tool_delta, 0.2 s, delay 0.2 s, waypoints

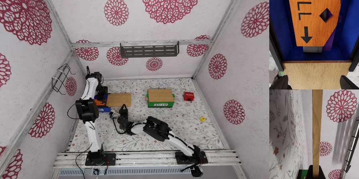R -112 810 491, -3 0 100, 2 -100 0, 6. L -267 762 543, 16 99 1, -1 -1 100, 81. Camera 888, -2 77 64, 100 3 0

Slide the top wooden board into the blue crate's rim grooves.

R504501499500498499494 L500500500501500499499
